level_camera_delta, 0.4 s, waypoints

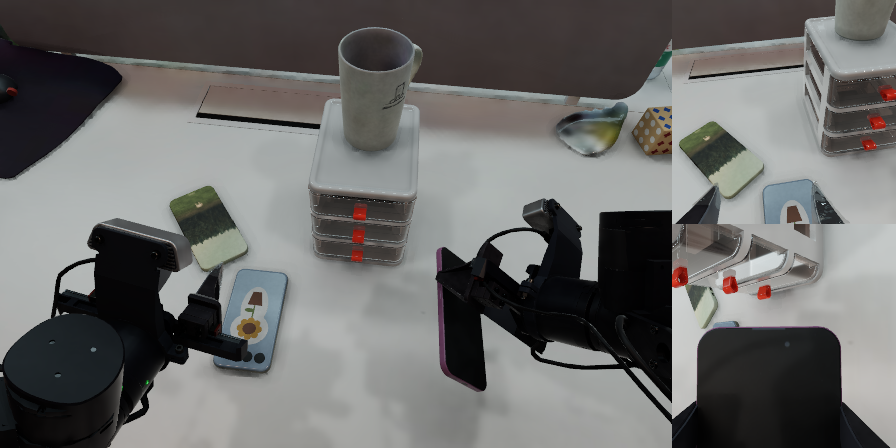R 142 466 248, -56 65 52, 71 69 -10, 70. L -139 406 240, 25 31 92, 96 2 -27, 40. Camera 601, 0 81 59, 100 0 0

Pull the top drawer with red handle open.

R516426507510503557480 L601494523469489507499
